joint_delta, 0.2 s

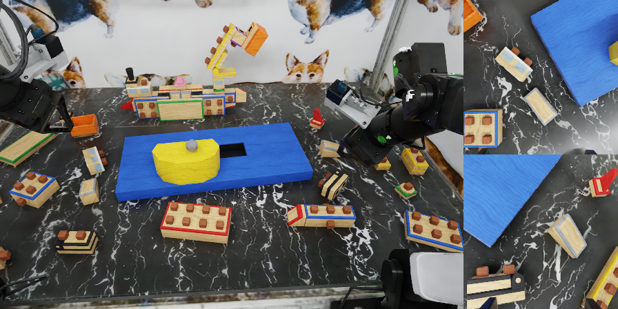R joints -9 59 41 -35 -15 -48, 285 -301 126, 60 17 -78, 62 -72 31, 57. L joints -8 66 68 -61 5 15, 273 248 211, 48 -17 -86, -40 -92 -4, 60. Camera -158 -35 505, 74 -4 -67, -6 -100 0

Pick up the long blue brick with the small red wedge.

R493521556367468384499 L501488519419523511499
